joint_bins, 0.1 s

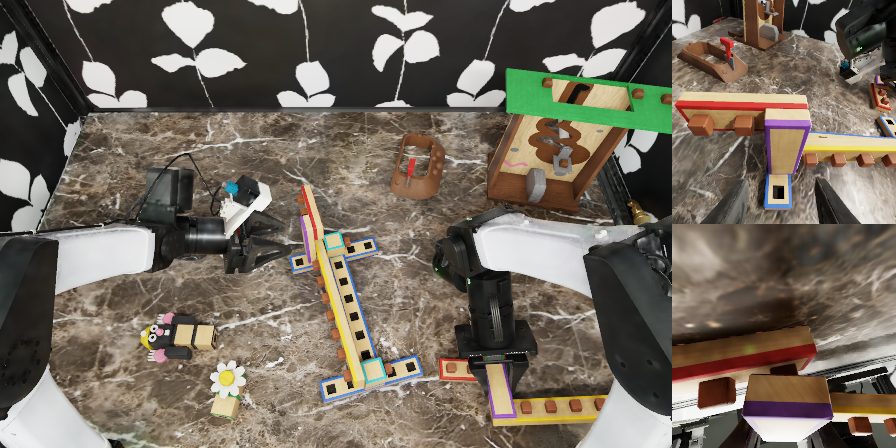R joints 25 109 59 -79 -4 27, 139 -227 42, -60 -19 -77, 0 -97 24, 31. L joints -8 106 52 4 61 37, 356 102 97, 18 -91 -37, -96 -25 15, 48. Camera 1 5 712, 53 1 -85, 0 -100 -1

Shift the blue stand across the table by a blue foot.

127 126 126 130 128 126 0 128 128 128 128 128 128 137
